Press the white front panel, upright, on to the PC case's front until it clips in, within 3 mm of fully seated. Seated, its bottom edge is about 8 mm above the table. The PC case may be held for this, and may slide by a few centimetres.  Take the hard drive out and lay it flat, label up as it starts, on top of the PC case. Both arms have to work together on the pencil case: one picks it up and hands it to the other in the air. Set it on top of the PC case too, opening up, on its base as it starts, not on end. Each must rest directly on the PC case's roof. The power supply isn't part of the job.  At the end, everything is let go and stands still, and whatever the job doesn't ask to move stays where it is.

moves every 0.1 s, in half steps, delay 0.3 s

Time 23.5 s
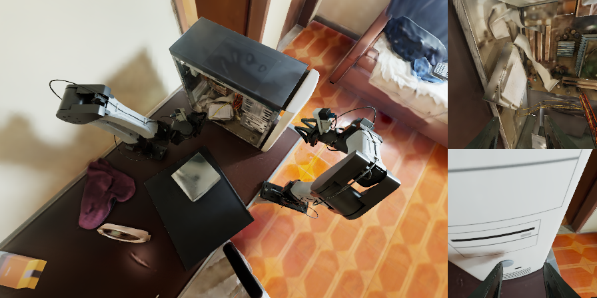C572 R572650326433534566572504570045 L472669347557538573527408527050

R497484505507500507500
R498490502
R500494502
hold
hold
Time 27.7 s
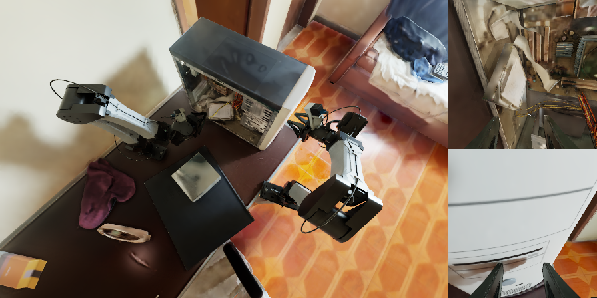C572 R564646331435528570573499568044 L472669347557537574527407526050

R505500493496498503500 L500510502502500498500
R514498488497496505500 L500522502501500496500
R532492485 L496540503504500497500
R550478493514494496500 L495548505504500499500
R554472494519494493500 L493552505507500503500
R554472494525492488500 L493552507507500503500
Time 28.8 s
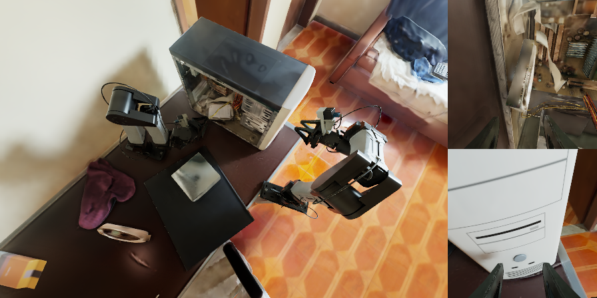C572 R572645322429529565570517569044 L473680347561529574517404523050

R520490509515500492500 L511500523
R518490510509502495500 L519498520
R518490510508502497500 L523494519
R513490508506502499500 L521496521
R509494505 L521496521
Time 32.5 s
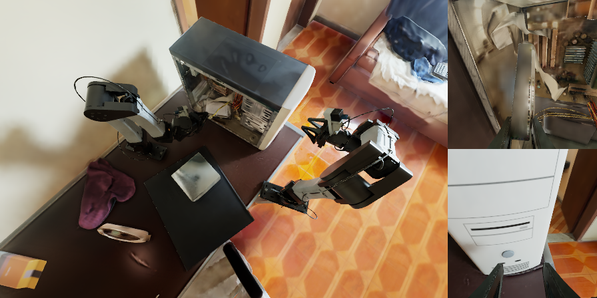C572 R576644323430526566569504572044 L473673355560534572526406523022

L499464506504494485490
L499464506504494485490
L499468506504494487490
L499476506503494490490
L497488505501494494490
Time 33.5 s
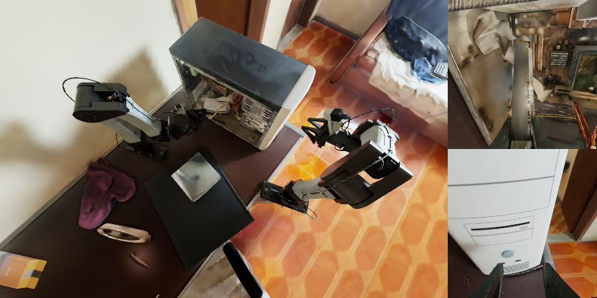C572 R576644323430526566569504572044 L472669356560530574521405522021

hold
R486502476497500490540 L503492493503510504490
R473504453493500481540 L505486489505518509490
R458508429490500471526 L504482483506528515490
R448512417487500467508 L503486479509536519490
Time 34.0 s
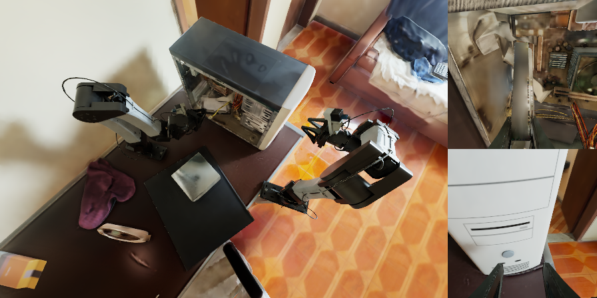C572 R576644322431528566570504572074 L472667356561529574519404522021

R450520420485498468500 L501490480509536521490
R449526422483498466500 L503492475509540523490
R446532421481496466500 L500492474507544523490
R449532428482496470500 L500490474507542519490
R450536430478494471500 L498488470504542516490
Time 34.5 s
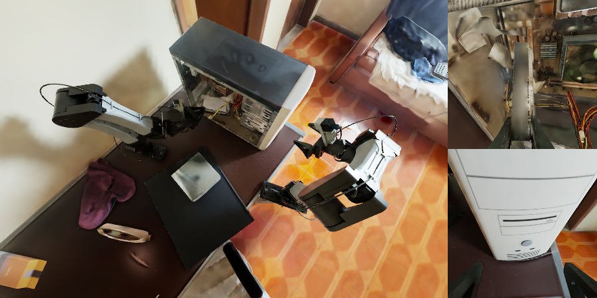C572 R568643309438544565570493571091 L471663354568532566529406515021

R446538431474492471500 L495490466502542516490
R446538435474492475500 L497492468502538514490
R442538435469488480500 L497484464499540508490
R438538434463486483500 L492480459497540507490
R450534447468492488500 L497478462497536505490
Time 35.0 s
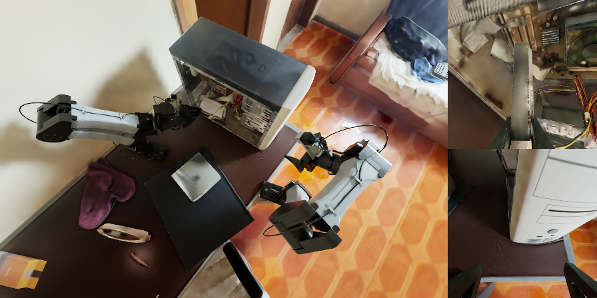C572 R558645296448562558564484575091 L466661351574540553543410509021

R459528453468496490500 L498466456496536499490
R460524457467494493500 L491460449492538499490
R456518462469494494500 L483450440487538496490
R459512467473498494500 L487430435486538490490
R460504477477502495500 L485420425482540488490
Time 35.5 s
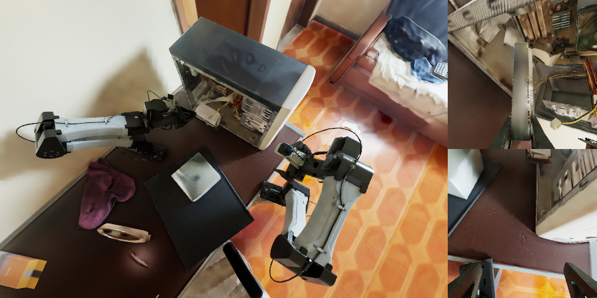C572 R546648286447575538548490587091 L459664346576551540552415508021

R459500484479502495500 L483414422480538487490
R477498493485510496500 L496422440486532484490
R475498497488510498500 L500412443488530484490
R468496501492506499500 L496402442486530486490
R459494498492500499500 L491400437484530488490
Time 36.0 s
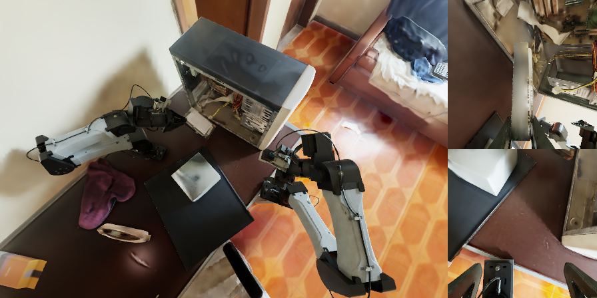C572 R536648280445581521536500593091 L451656336581554524553416512021

R453494497492502501500 L498386446488530484490
R445496498494500501500 L505378453489530481490
R439496497494500501500 L510378458491530481490
R460498500496506501500 L512410460492528487490
R453496499498506502500 L515414464494528487490
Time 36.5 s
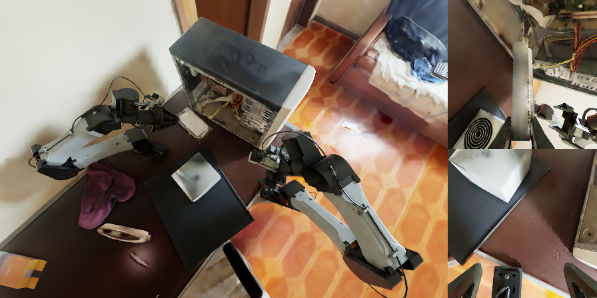C572 R526648278443581513528504596091 L447641330584552515550415514021

R439494495501502504500 L516410469494526489490
R422496489499498504500 L519394475494526487490
R445498494 L516410473496524486490
R444496492500506502500 L516410473496526484490
R436494489503504506500 L517408475496524486490
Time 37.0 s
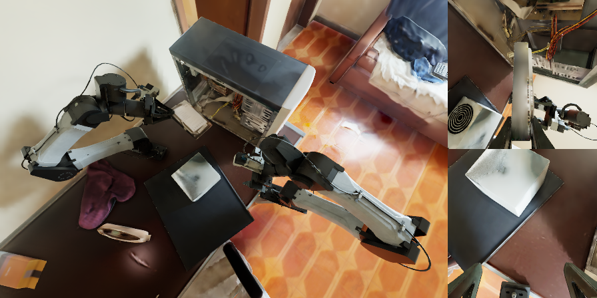C572 R513648275442581507522507597091 L448626329587548510547413514021

R421492485503502508500 L519394479496524484490
R444496490503504504500 L517412477498524484490
R442494488503506506500 L515414478498524484490
R431492486505504507500 L517410479496524486490
R420494479505502507500 L520396485498524484490
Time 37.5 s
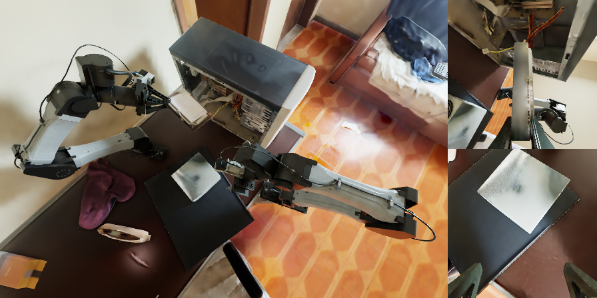C572 R499650271442581503518509598091 L450610330590542509541410512021

R443496486505504505500 L518414481498524484490
R443496484505506507500 L516418482498522484490
R432494479505506509500 L516414486498522486490
R419498473505504509500 L517400494498522484490
R443498482505506505500 L517420490498522486490
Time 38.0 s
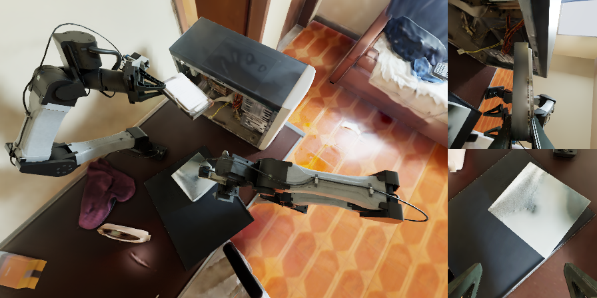C572 R487651267440580503516509598091 L451596332592537508537407510021

R443498480505506507500 L520428497498522488490
R432496475506506511500 L523428507499522490490
R419500467506504511500 L529418522500520488490
R444502478505506507500 L526436510501520490490
R444500476505506509500 L527452518501520492490
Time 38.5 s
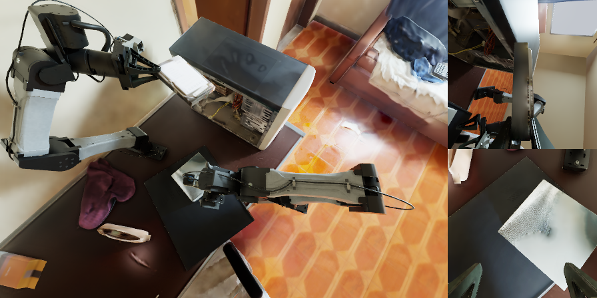C572 R471653260437578503514508599091 L453580337594532509531405509021

R433498471506506511500 L531462534499520494490
R420502463506504511500 L533454546503518492490
R444504474505506507500 L528466528501520492490
R446504473505506509500 L529476530501520494490
R437500467506506513500 L532476538503520493490
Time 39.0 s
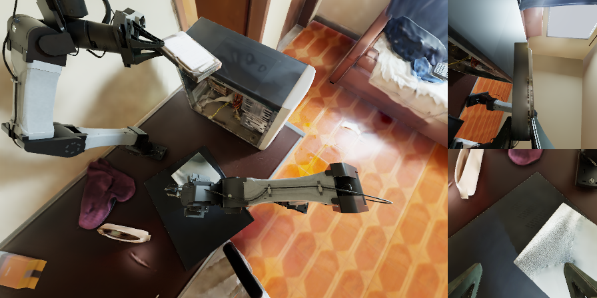C572 R459656254435576503513507599091 L458574348594532511531405509021

R423506458506506513500 L536476553503518493490
R445508469505506509500 L530482538501518494490
R447508469506508511500 L530486540503518493490
R439504466506508513500 L529484544505518493490
R427508454506506515500 L532484556505518493490
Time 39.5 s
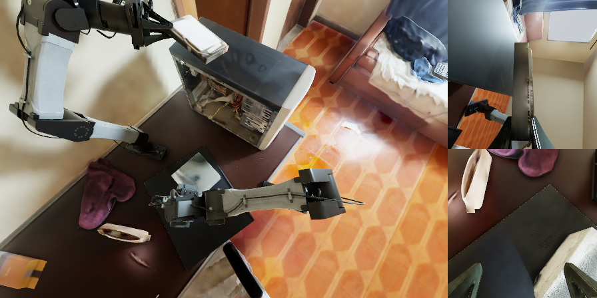C572 R448661247433574505513505599091 L463574361593534512533406510021

R447508467506506511500 L528488540503518493490
R449510467506506511500 L528494540503518493490
R440508462504506514500 L529494544503518492490
R428512452504506516500 L530492556505518491490
R450512463506506511500 L526494541503518492490
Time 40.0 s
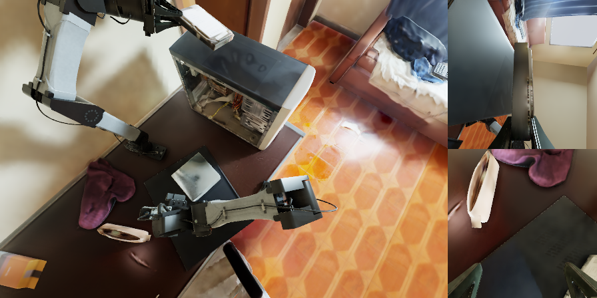C572 R437665240429570507513503599091 L468576374592536514535407510021

R452514464506506513500 L521506519501518492490
R444510460504508516500 L514510502503520492490
R437516452505508518500 L511516494503520492490
R454518460504506512500 L511526490495520495490
R461516467506506511500 L508522483495520493490
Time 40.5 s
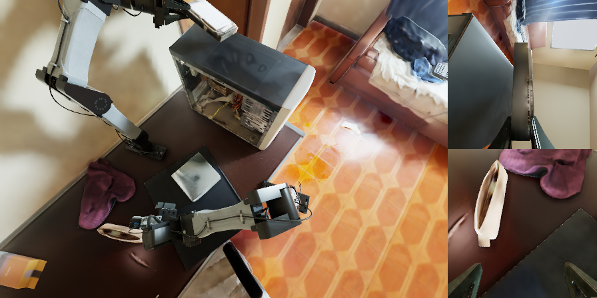C572 R424669232424564508513503599091 L471577385592535517535406506021

R462504473504506514500 L505508479499520490490
R464502471504506514500 L502504473497520490490
R472504474503506510500 L502500469497518492490
R476504475503506510500 L502500469497518492490
R479502479501506510500 L502502471497518492490
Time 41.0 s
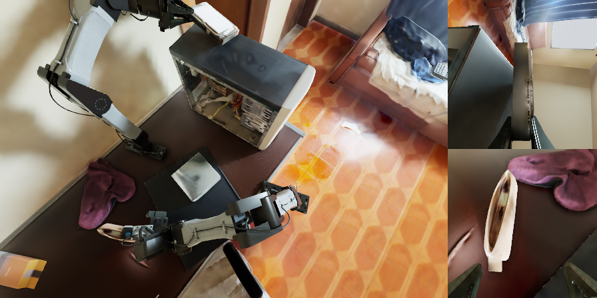C572 R415674226421560510513502599091 L472582388592536516535407506021

R481500482501506508500 L504504473495518493490
R483500482501504508500 L504504473495518493490
R483500482501504508500 L504506473493518495490
R485500480501504508500 L504506473493518495490
R489500481503504508500 L505506475493518495490
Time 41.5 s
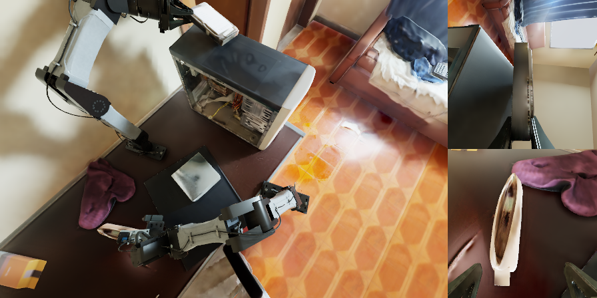C572 R411676223419558511514501599091 L472583388592535517534406504021

R494498483503504506500 L505506475493518495490
R496494486501504506500 L505506475493518495490
R496494488501504506500 L505506475493518495490
R497496490501504506500 L505506475493518495490
R497496490501504506500 L505506475493518495490
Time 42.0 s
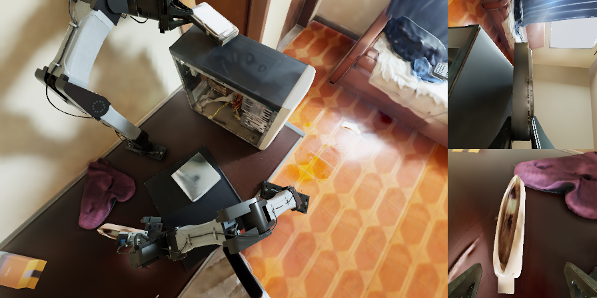C572 R410677222419557511514501599091 L472583388592535517534406504021

R499498492 L507504475493518495490
R499500496 L507502477493516495490
L507502481495512497490
L506500487495508497490
L503498493
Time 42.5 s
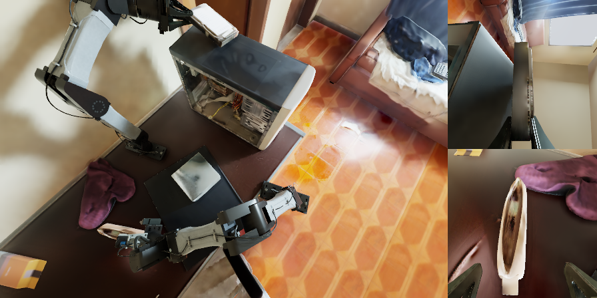C572 R410676221418555512515501599091 L472583386593534513533406504021

hold
hold
L500496502
L500496502
L500496502
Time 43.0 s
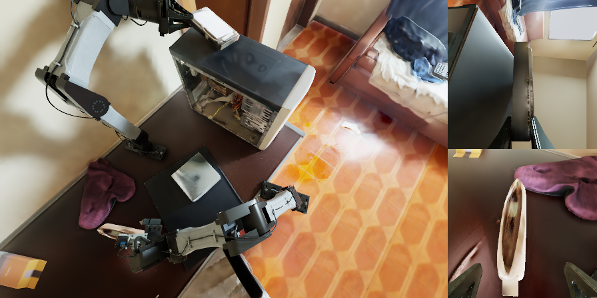C572 R409676221417555513516501599091 L472584385594533508532406505021

L501496504
L501496504
L499496504
L500496502
L500496502
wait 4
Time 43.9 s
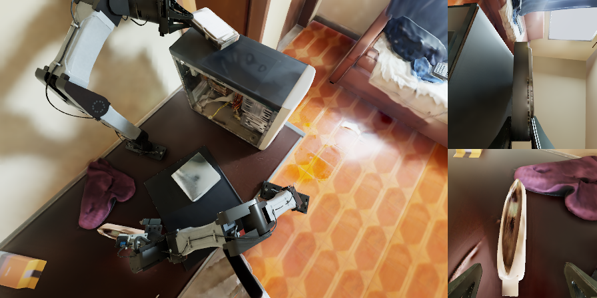C572 R409676221417555513516501599091 L472584385594533508532406506021

hold
R491500493500502500500 L500500502503500504540
R480500489 L502502502501498508540
R469506482500506498500 L505506503500498514540
R467512478500508498500 L507518509499496522534
R471522484500508500500 L509530519500492528527
R479530493502508500500 L510540525503490532510
R486534504502506498500 L510540527503490536500
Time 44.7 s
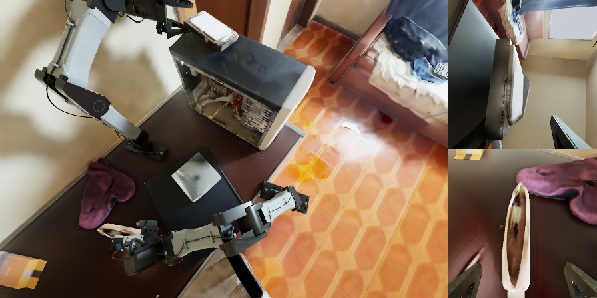C572 R404677218417555513517502599091 L472580382593535507535406507083

R489534508 L510542525503490536500
R491530507 L491538521504492528500
R487528510 L472536514505494520500
R485526510 L455532508502496516500
R486526512 L446526502502496514500
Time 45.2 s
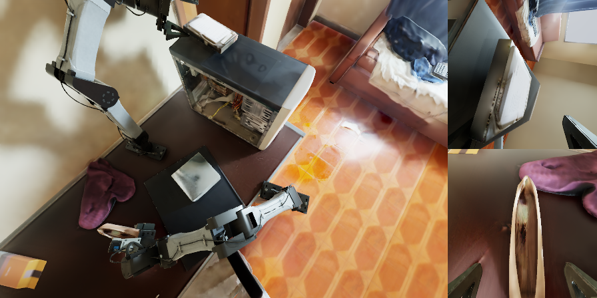C572 R401685216418556515519501598091 L473582382586549509549413509092

R486528512 L438518493503496510500
R487524510 L443510482505498507500
R490518512 L457522482499500508500
R492508511 L471534492493500511500
R496506513 L478544499488500514500
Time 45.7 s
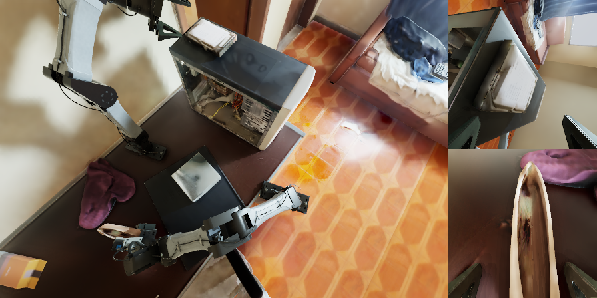C572 R399690216418555515519501598091 L464580380586550513549413506092

R498506514 L480544501488498514500
R498506514 L482536503492498511500
R498506514 L482530499492498511500
R498506514 L479530497492498511500
R498506514 L480526499493498511500
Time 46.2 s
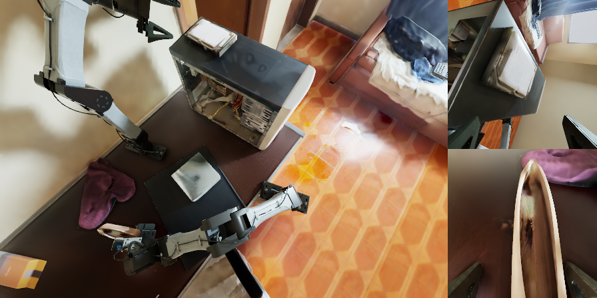C572 R398691215418555515519502598091 L460579376586550512550413505092

R500506512 L482522501495498509500
R501506508 L486522502497498508500
R503506504 L489524506495496509500
R502506502 L489526508495496509500
R502504502 L491530509493496511500
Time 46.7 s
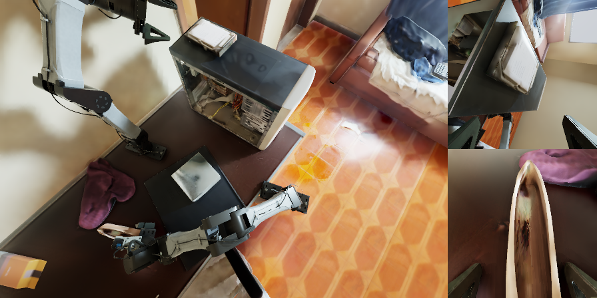C572 R397691217418555515520502598091 L459579374586550511550414506092

R502504502 L492532511493496511500
R502504502 L494530513493496509500
R502504502 L494528515495496509500
R502504502 L496524513495498507500
R502504502 L499516508497498505500
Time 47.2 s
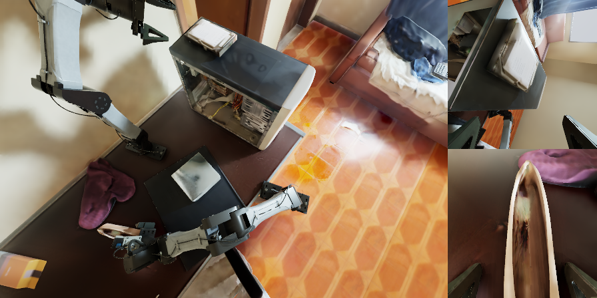C572 R397691217418555515520502598091 L458579373585551512551414506092

R502504502 L501512508
R502504502 L503508506
R502504502 L503502504
R502504502
R502504502
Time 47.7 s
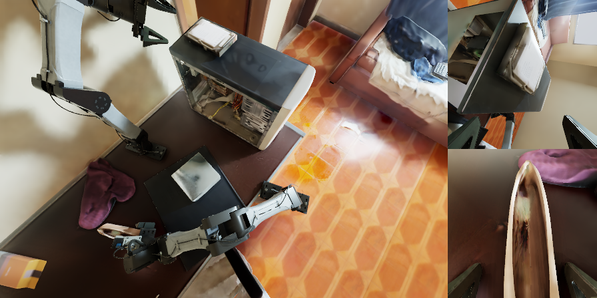C572 R397691217418555515520502598091 L457582375583554512553416508092

R502504502
R502504502
R502504502
hold
R502504502
R502504502
R502504502
R502504502
R502504502
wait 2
R503498508500500500460 L502492488506506499490
R504494514502500500460 L503486477510510499490
R504494514502500498460 L505476461520516497495
R506494511502500498460 L504464445528522496500
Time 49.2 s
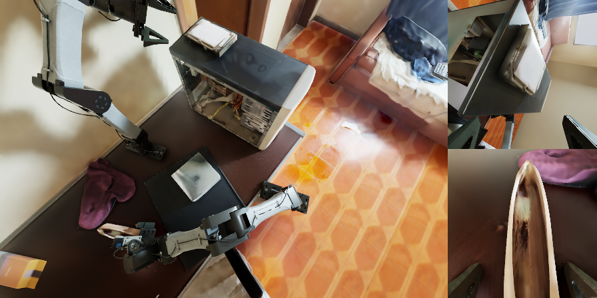C572 R397691217417554515520502598061 L457582375583554512553416509086

R506494511502500498460 L506458430536528495500
R506494511502500498460 L505452423540530494500
R505476509502500498460 L505454421542532494500
R505460507 L505458424540532494500
R511432519499500496490 L504464431540532494500
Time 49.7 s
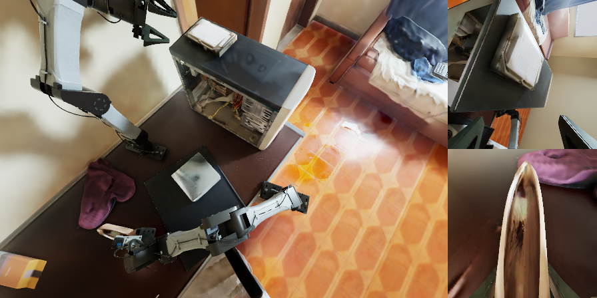C572 R397691217417554515520502598043 L459580369585553510553416494083

R518406530 L505468433540532494500
R512408525 L500472445531524494500
R514394526495500505490 L499476450527522494500
R518376526493498505490 L500482456526520496500
R526358529493498505490 L504486455526522496500
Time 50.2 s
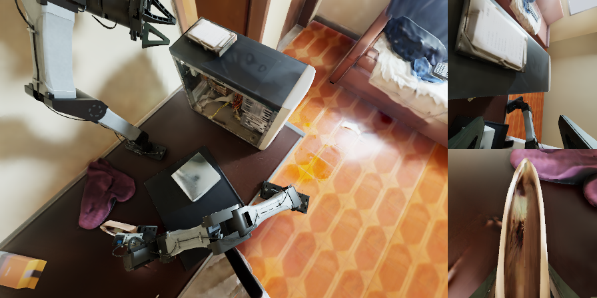C572 R401689223422560519522498598043 L461575359587550505549418469083

R511364519492496513490 L503488463520518497500
R508354517490496518490 L501490464522518497500
R517346518490496518490 L501490464524520497500
R509356507488496518490 L499490468520516497500
R508346513489496522490 L499488466520516497500
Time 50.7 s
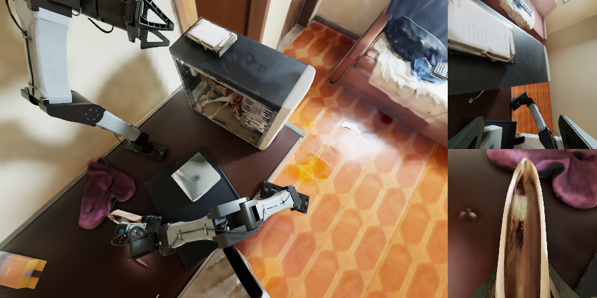C572 R409683232429567521523494597043 L462574353588548502544422455083

R503362504489496522490 L500490470518514497500
R518360514490496518490 L499490466520516497500
R525354521490496518490 L497490462524518497500
R532344528490496518490 L498490460526520496500
R514354516491496521490 L497492468522516497500
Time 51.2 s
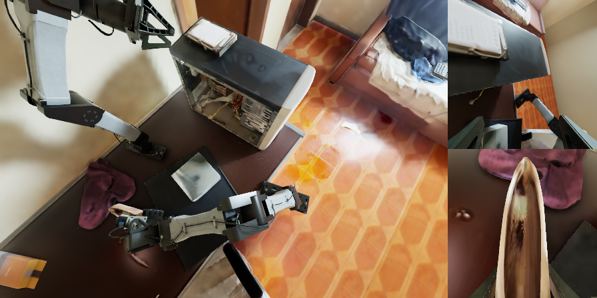C572 R414675237430569521524495597043 L463573350588548499540425447083

R502372502491496523490 L497494478516512498500
R515380504493494519490 L497494476518512497500
R532378514492494515490 L499494468520516497500
R540358529492496517490 L499494462524520497500
R521358519491498523490 L496492470520514497500
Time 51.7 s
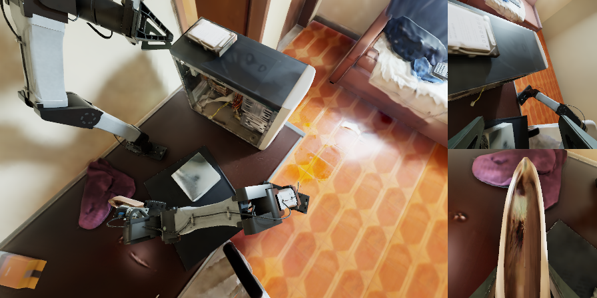C572 R419666244432570521525496597043 L463573346588547496535430438083

R509372505493496525490 L495494479518510497500
R521384505493494521490 L497494476518512497500
R538386515494494515490 L498494470522516497500
R549370529492496517490 L497494464526518496500
R531366522493496523490 L494494471522514497500
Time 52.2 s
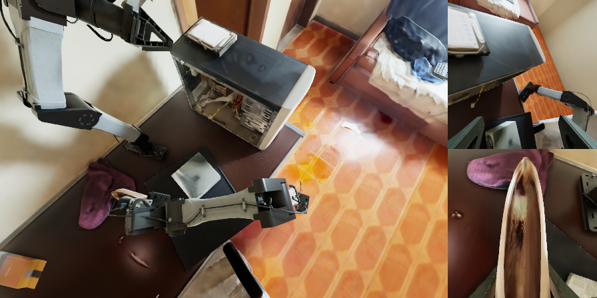C572 R427657251434572521526496596043 L464572342588547492528435429083

R535366519493496525490 L494494471524514497500
R543378518495496521490 L496496470524516497500
R554382525494496517490 L495498468526518496500
R539386517495496521490 L494496475522514497500
R541384516495494523490 L494496475523514495500
